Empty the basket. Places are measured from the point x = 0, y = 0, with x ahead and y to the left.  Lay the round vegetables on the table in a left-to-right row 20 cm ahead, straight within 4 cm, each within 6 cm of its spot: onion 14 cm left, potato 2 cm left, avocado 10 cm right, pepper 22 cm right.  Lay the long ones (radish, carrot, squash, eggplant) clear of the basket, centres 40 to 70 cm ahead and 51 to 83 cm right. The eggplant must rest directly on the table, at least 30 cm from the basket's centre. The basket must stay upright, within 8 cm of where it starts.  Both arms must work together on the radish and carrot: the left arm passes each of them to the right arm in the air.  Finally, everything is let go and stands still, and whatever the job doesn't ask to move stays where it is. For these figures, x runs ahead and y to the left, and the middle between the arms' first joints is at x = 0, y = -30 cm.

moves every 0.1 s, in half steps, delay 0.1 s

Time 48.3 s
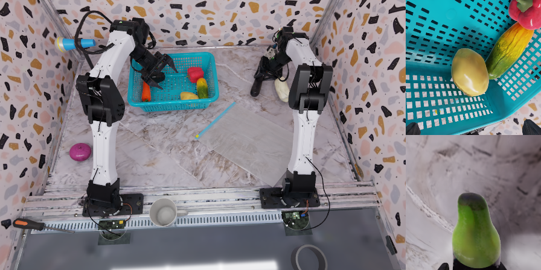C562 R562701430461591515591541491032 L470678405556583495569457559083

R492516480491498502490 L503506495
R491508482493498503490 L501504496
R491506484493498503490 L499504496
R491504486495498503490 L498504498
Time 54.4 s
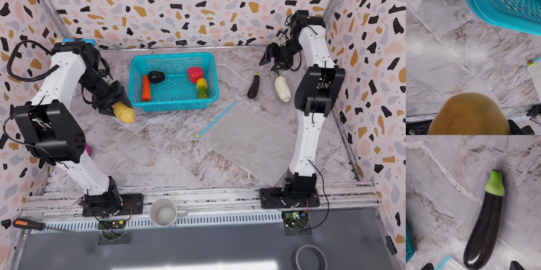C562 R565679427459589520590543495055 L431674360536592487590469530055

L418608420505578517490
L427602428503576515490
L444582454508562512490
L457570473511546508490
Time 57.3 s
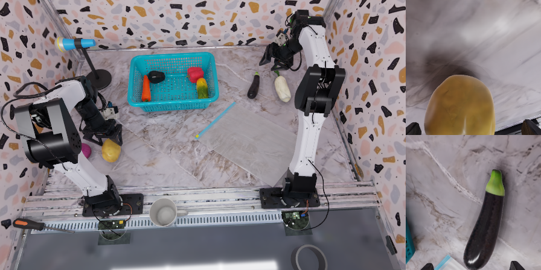C562 R565679427459589520590543495055 L417695348519595474596477486082

L529396630539492481500
L543408648541502478500
L558434647541534488494
L571448643543560501494
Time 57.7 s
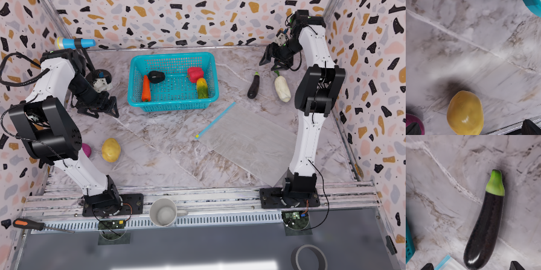C562 R565679427459589520590543495055 L417678368523597495596477482081

L578464630542582515494
L575472623542592523500
L571488625542598533495
L567496630543602539500
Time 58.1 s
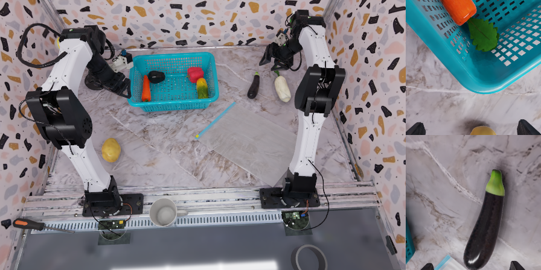C562 R565679427459589520590543495055 L429672387517598506582489443074

L571508643542602543495
L573516654544600544500
L566518646541588539500
L559520630538578534500
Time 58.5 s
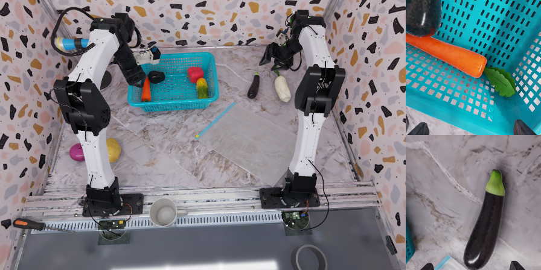C562 R565679427459589520590543495055 L441674405505599516543513411069

L542510603533556527500
L531500578529542520500
L523492556522526511500
L519488547520514504500
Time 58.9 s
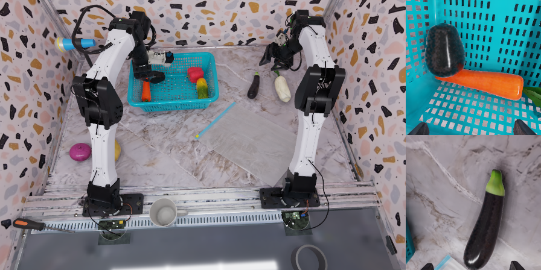C562 R565679427459589520590543495055 L446677416497597525512525404069

L518492540516508501500
L519496537515504499500
L519496535513504498500
L520496533513502497500
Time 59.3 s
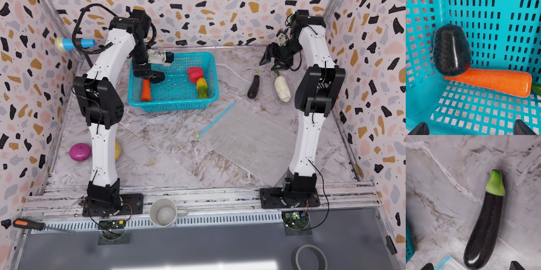C562 R565679427459589520590543495055 L446677417497596527509527404069

L519498528511502498500
L513498517509502498500
L506498511
L501498506
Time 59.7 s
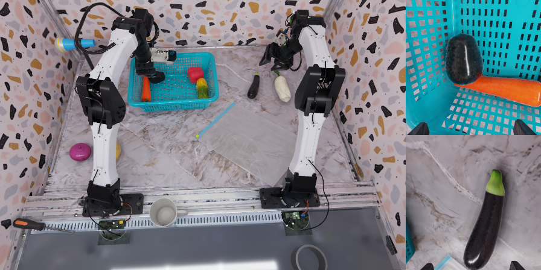C562 R565679427459589520590543495055 L448676421498595532508532405069

hold
L497502495
L497502495
L497502495
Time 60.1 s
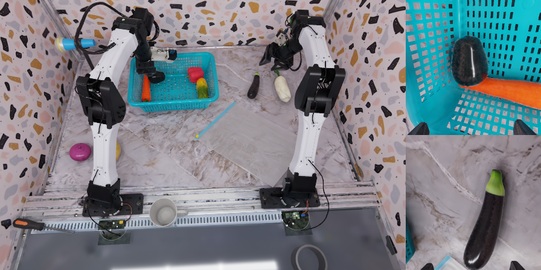C562 R565679427459589520590543495055 L448676422498594533508533406069

L499500496
L499500496
L501500496
L501498496
L500496498
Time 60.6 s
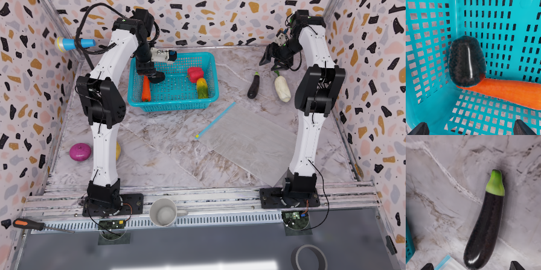C562 R565679427459589520590543495055 L448677421498595532508532406069

L500494498
L500508502
L498520508
L498550520
L501568535503500496500
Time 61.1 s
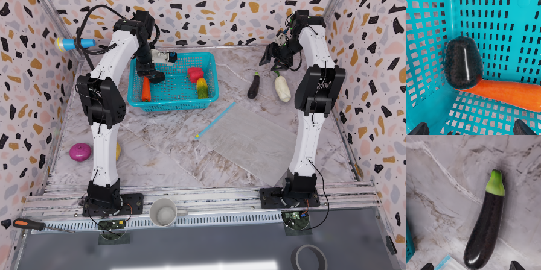C562 R565679427459589520590543495055 L448680421498595531508531405069

L499580543
L499588547
L496584540
L497574534
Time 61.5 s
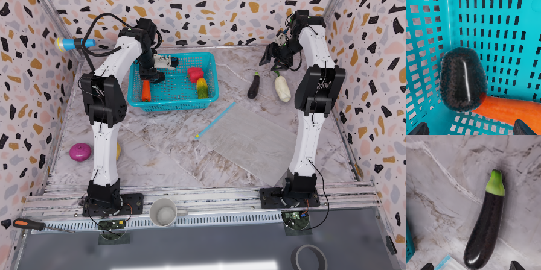C562 R565679427459589520590543495055 L449689425498595531507532405069

L496558530
L497548526
L496546522
L496548518
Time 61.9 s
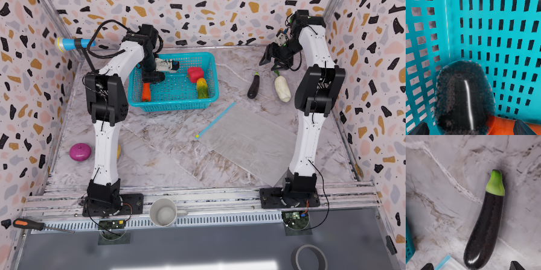C562 R565679427459589520590543495055 L449696428499594533508533406069

L495548515
L495548513
L494538509
L494532507
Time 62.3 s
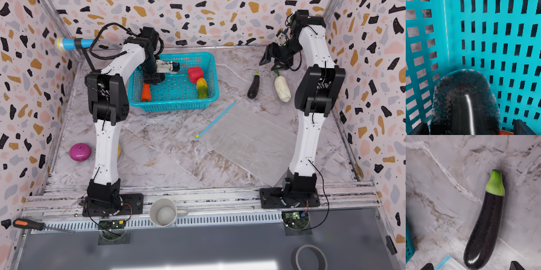C562 R565679427459589520590543495055 L449700429499594533508533406069

L495526505
L495524505
L495524503
L495526503
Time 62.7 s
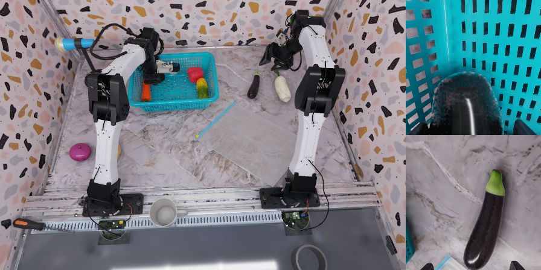C562 R565679427459589520590543495055 L449700430499594534508534406069

L493522503
L496514501
L498506502500500500493
L502500500500500500493
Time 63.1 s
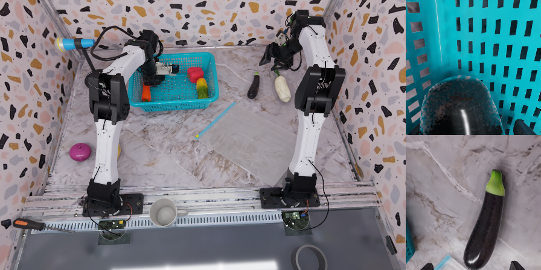C562 R565679427459589520590543495055 L448703430499595532508532406068

L502500500500500500486
L502500498500500500486
L502500498500500500486
L502500498500500500486
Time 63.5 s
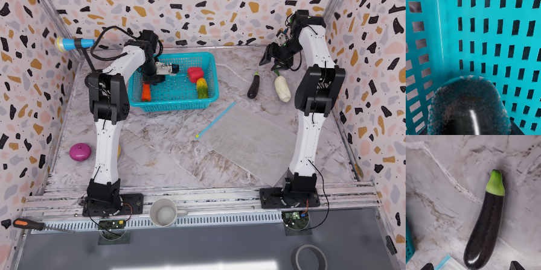C562 R565679427459589520590543495055 L448704430499595532508532406054

L502500498500500500486
L502498498500500500486
L502498498500500500493
L502490498500500500493
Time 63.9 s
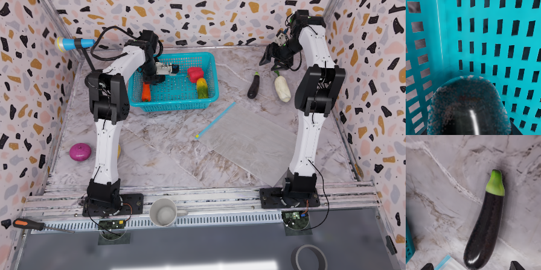C562 R565679427459589520590543495055 L448704430499595532508532406052

L502482500500500500493
L500456498
L502430498
L502404490500496500490
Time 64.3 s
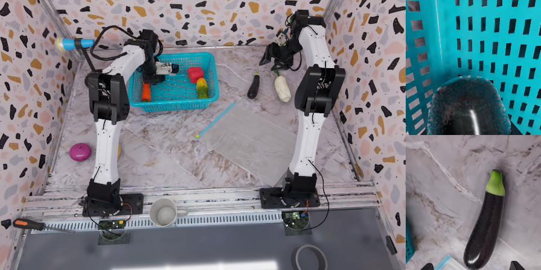C562 R565679427459589520590543495055 L448702430499595532508532406052

L502394478498490500490
L501402445492478500490
L502408421490468500490
R490498498498498498500 L502402382490454500490
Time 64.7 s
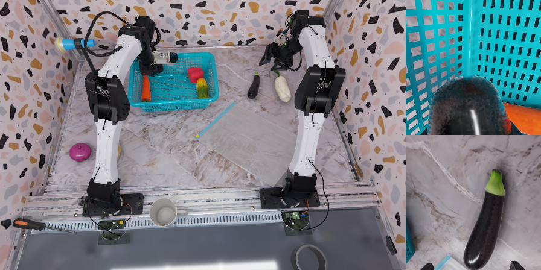C562 R565679427459589520590543495055 L448689429499595532514531406052

R479496494499498494500 L500372359496442499490
R454490487497496487500 L495352344507432497490
R433484480496494479500 L491352343517424495490
R400472469498492469500 L489386332518424493490
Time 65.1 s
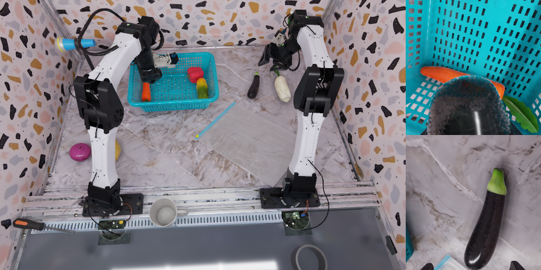C562 R562680426461590519591540496055 L450676407493597524536525410052

R385458464504490462500 L490418331518424493490
R373444460513492454500 L492462337513432497490
R370438459521494447500 L491494343511436498490
R368446457530496443500 L486530356502438500490
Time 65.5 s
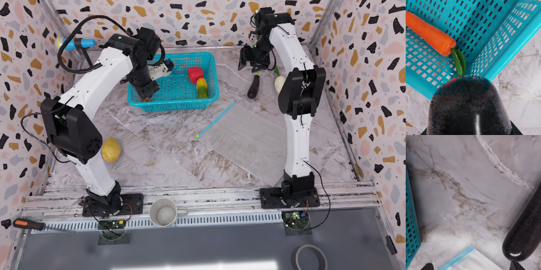C562 R540676419476596516597523508055 L451666379488596525561527426052

R370454459536496442500 L483552372497438504490
R376478456542498443500 L482576390491424502490
R381488463548500444500 L482596396483414503490
R397512475549504451500 L481602411481408502490
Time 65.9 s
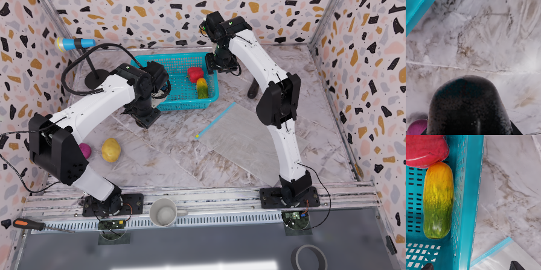C562 R512671408498596530597496522055 L450678356480597512579523444052

R407528487550506455500 L490598420481408502490
R428548502546512464500 L495584446487428503490
R449560512541514470500 L499576465491448504490
R469552520533516478500 L501556484500468502490
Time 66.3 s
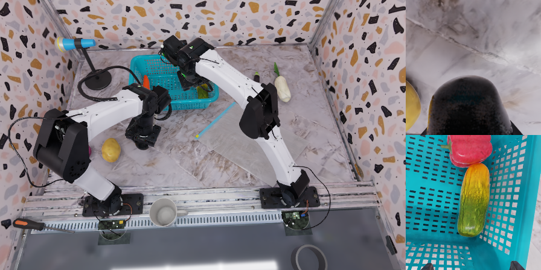C562 R494673399512587548593472526055 L448695344477597492595521476052

R481542521526514483500 L501542494502480502490
R491530523520514490500 L500528498504488503490
R496522520516512493500 L498522500502494502490
R498516518513510495500 L495512497
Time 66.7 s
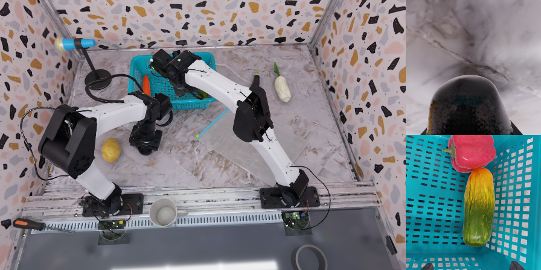C562 R491678399519581555591465520055 L448702343479597490597520485052

R499516516511508494500 L493504494
R499518516509506496500 L493500494499498506490
R497518516509506496500 L489498492496498507490
R498518512507506495500 L490498490496498507490
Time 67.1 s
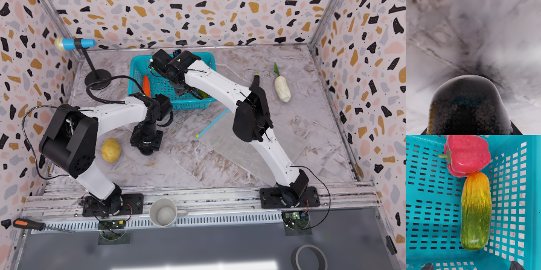C562 R491678401521580557592464517055 L449704344480598491597519486052

R498516508503504495500 L488498489496498507490
R499504504 L488496489496498507490
R498490502 L490496490496500507490
R500484498 L491496492497500505490
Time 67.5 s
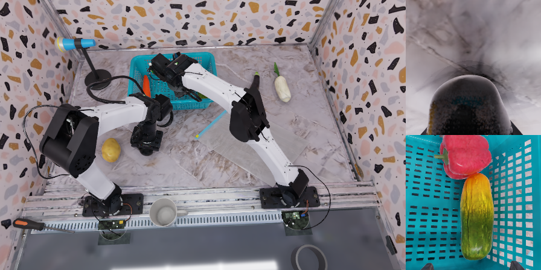C562 R491682402524578558591461515055 L449704343479597490597519487052

R501488496 L493498496
R503492495 L496498499
R503494495
R501494496
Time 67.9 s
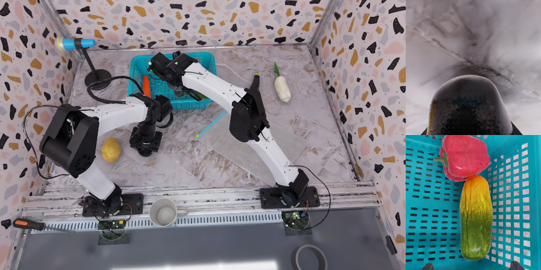C562 R491681402524578558591461514055 L448704342477597489597521487052

R500494498
R500494498
R500494500
R500494500
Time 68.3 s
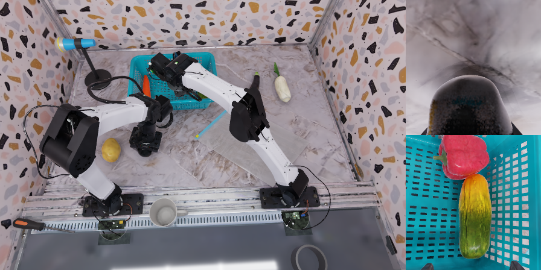C562 R491681402525578558591460514055 L448704342477597489597522487052

R501506504500502502500 L502500502502500500524
R503518507498504502500 L502498502502500500524
R510544520496508501500 L504484503502500500516
R514572531494512501500 L507470506
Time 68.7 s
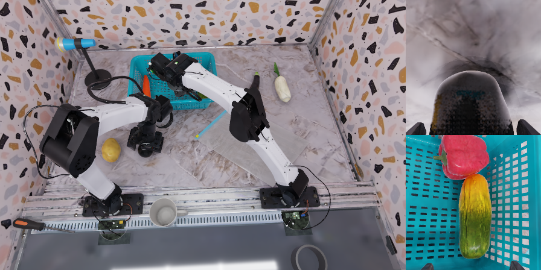C562 R491681402525578558591461514055 L447703342476597489597522487074

R516590540494512499500 L511438508
R519604545492512498500 L514410509
R516596540492508498500 L511392504
R512582531494504499500 L506386493
